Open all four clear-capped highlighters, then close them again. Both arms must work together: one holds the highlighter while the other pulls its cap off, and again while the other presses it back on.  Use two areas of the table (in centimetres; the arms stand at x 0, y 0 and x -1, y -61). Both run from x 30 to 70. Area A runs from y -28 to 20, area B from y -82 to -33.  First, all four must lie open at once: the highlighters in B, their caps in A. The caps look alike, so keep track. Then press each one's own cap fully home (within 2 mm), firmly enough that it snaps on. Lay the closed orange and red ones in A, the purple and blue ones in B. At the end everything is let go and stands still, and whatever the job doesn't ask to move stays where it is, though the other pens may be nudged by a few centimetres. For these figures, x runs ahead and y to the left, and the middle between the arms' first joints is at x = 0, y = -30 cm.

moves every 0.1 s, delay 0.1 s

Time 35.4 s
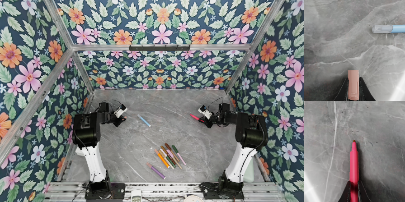C551 R584725388444570544565503576014 L449726392555571545565498424014

L499502500
L499502500
L499502500
L499502500
L499502500
L499502500
L499502499
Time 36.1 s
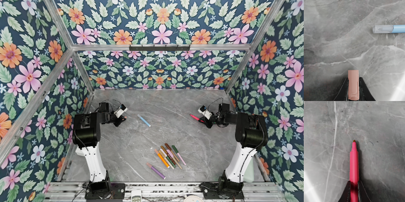C551 R584725387444570544565503576014 L449726392554571545565499424014

R500500500500500500529 L499502499499500500529
R500500500500500500529 L499502499499500500529
R500499500500500500523 L499502499499500500523
L499502499
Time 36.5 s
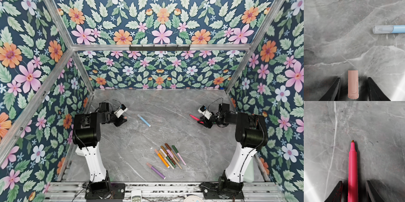C551 R584725387444570544565503576042 L449726392554571546565499424041

L499502499
L499502499
R501482501502500500500 L498491501501500501500
R501465503504500499500 L498479503503500501500
R499453502504500499500 L498476502
